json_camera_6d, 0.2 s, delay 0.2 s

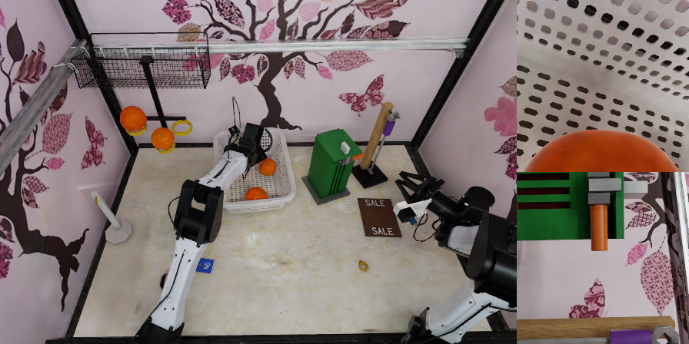R 412 21 855, -65 -58 50, -1 -64 -77, 34. L -33 -54 1095, 1 -4 100, 88 -47 -3, 69. Camera 873, -1 -65 -76
{"right": {"position": [0.412, 0.021, 0.855], "rotation": [-0.763, 0.501, -0.407, -0.013, -0.642, -0.767], "gripper": 0.034}, "left": {"position": [-0.033, -0.054, 1.095], "rotation": [-0.476, -0.879, -0.025, 0.880, -0.475, -0.029], "gripper": 0.069}}

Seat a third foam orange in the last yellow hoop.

{"right": {"position": [0.412, 0.021, 0.855], "rotation": [-0.763, 0.503, -0.405, -0.014, -0.641, -0.768], "gripper": 0.034}, "left": {"position": [-0.060, -0.089, 0.986], "rotation": [-0.425, -0.898, -0.109, 0.905, -0.420, -0.067], "gripper": 0.064}}
